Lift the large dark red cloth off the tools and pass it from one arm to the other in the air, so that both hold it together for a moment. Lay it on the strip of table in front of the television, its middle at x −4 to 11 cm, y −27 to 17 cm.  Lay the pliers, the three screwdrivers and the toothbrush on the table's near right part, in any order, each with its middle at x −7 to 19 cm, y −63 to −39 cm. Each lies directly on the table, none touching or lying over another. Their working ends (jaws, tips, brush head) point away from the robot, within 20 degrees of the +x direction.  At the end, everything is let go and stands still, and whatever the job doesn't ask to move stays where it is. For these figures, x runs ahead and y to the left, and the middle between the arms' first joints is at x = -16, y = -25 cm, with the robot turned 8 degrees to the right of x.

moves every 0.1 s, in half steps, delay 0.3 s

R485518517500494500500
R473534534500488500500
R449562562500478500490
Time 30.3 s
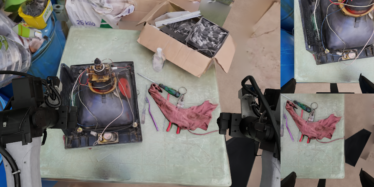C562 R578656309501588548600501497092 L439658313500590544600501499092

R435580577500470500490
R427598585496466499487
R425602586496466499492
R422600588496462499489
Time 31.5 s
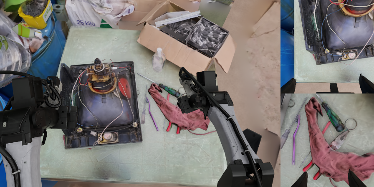C562 R548699346480589541591501542056 L439658313500590544600501499092

R435534568509468504500
R458506545509478504500
R473488532511484505500
R480480522511490505500
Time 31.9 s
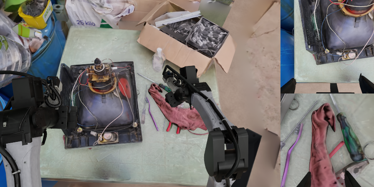C562 R537714359473590535581502558046 L439658313500590544600501499092

R483480520509492504500
R483480518509492504500
R483482518507492504500
R484486513505494503500
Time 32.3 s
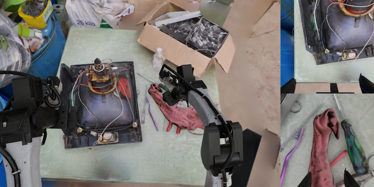C562 R535716362471589534578502562045 L439658313500590544600501499092

R490494508
R494502500
hold
hold
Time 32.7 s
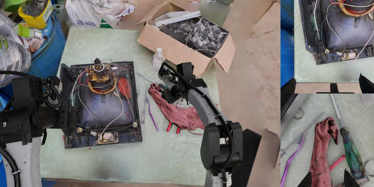C562 R533714364469588536577501564045 L439658313500590544600501499092

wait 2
R489518510
R477536517500498498500
R472554520
R475562518
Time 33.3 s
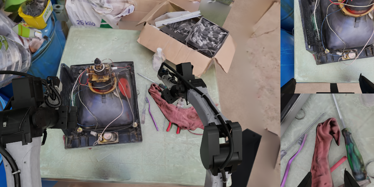C562 R533714364468588536576501565045 L439658313500590544600501499092

R483554520
R489548520
R497528514
R502512507
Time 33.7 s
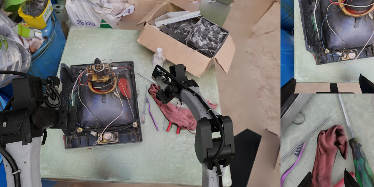C562 R527723368467587535574501567045 L439658313500590544600501499092

R507504504
R508506502
R508506500
R508508500
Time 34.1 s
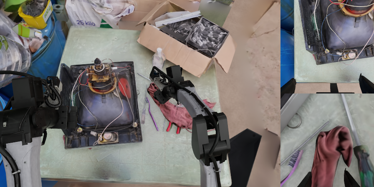C562 R525727370466587535574501568045 L439658313500590544600501499092

R508506500
R506506500
R506504500
R504504499
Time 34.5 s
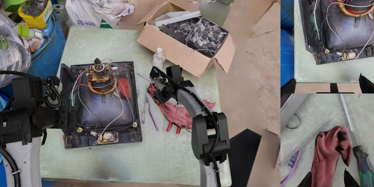C562 R525727370467587536574501567045 L439658313500590544600501499092

R504504499
R502502499
hold
hold
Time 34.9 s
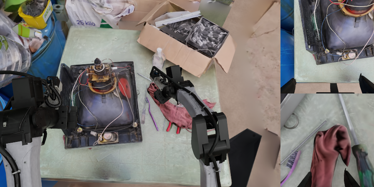C562 R526727370468588536575501566045 L439658313500590544600501499092

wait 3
R500502498500498500460
R502502499500498502460
R501504496498498501478
R501506494498498500479
R500506494498498500479
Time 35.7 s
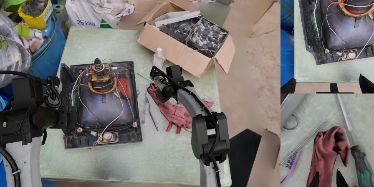C562 R526727370468587536575500566022 L439658313500590544600501499092

R501506494498498500479
R501506494
R501504494
R500492494
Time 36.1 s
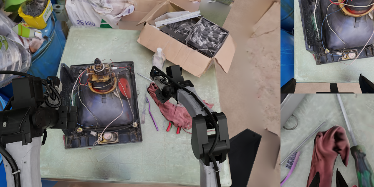C562 R526727370468587536575500566022 L439658313500590544600501499092

R499478496
R503456497
R508432500
R512396503509500504490
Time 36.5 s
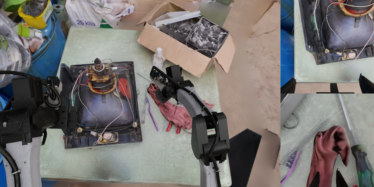C562 R526727370468588535575501566022 L439658313500590544600501499092

R517360506513500505490
R524318510521500507490
R527286515528498511490
R532272506532496514490 L528496505501504488500
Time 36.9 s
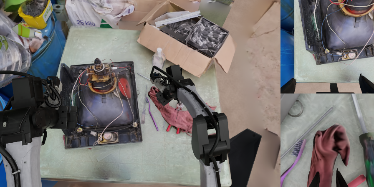C562 R528725363470592525575506566022 L439658313500590544600501499092

R536274495533494517490 L553492509500508477500
R538282481532490520490 L587486516501512461500
R536286472532488522490 L608474521504512451500
R531290458531484524490 L621462518504514443491
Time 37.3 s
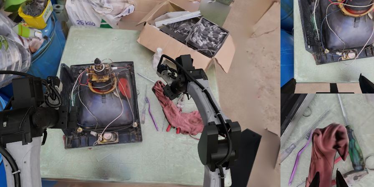C562 R535701361468591527575506566022 L441658313503590543600498498092

R525292449533482525490 L627456513501514440491
R515300432535480525490 L627454503497514439483
R508308419536478528490 L629450495493514438487
R496326400536476528490 L627446487489516437487
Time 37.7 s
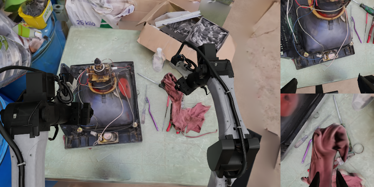C562 R543678354459587528572511569022 L457656316527587541596475490084

R488340390536476528490 L624442482485516436492
R476364372533476525490 L622438473481518437495
R467388360529476524490 L620434466476520438500
R457416351525476525490 L614428458473522442500
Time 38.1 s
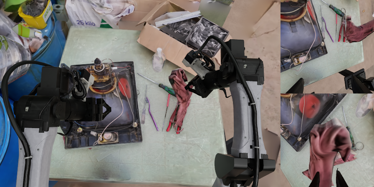C562 R546657340448579531565513575022 L476652315553578533585449485064

R453434350523478524490 L609426453471524443500
R453448360521480522490 L602424447469524445500
R454454371520482519490 L597422444466526446500
R459462391516486517490 L582426446469524453500
